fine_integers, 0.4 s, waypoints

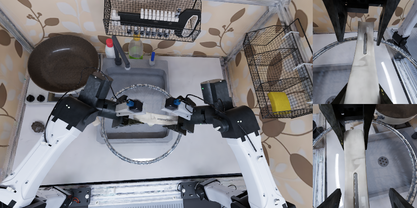R 286 -103 314, 15 71 -69, 98 -21 -1, 73. L 286 -10 302, -11 -87 -48, -99 12 1, 39. Camera 143 9 862, 32 -13 -94, -4 -99 12
28567,-10347,31415,-19459,-15633,-8295,7326,28574,-958,30218,14612,-16360,8589,3856

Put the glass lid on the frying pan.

28820,-18639,32509,-22526,-11401,-10760,7400,30060,15166,32586,17706,-14021,10269,0
